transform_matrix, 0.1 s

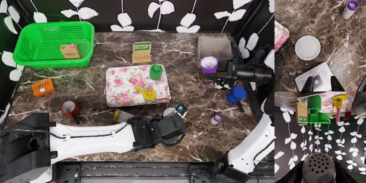R 362 -285 185, 28 93 -22, -96 29 1, 52. L 164 -132 89, 36 -49 -79, -75 -66 7, 30. Camera -3 -2 719, 45 -1 -89, 0 -100 1
right matrix: -0.070 -0.957 0.282 0.362 -0.205 0.291 0.935 -0.285 -0.976 0.007 -0.216 0.185; gripper: 0.052
left matrix: 0.557 -0.746 0.364 0.164 -0.566 -0.663 -0.491 -0.132 0.608 0.067 -0.791 0.089; gripper: 0.030

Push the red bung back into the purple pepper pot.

right matrix: -0.070 -0.956 0.283 0.362 -0.205 0.292 0.934 -0.285 -0.976 0.007 -0.217 0.185; gripper: 0.040
left matrix: 0.672 -0.682 0.288 0.157 -0.581 -0.727 -0.366 -0.076 0.459 0.079 -0.885 0.093
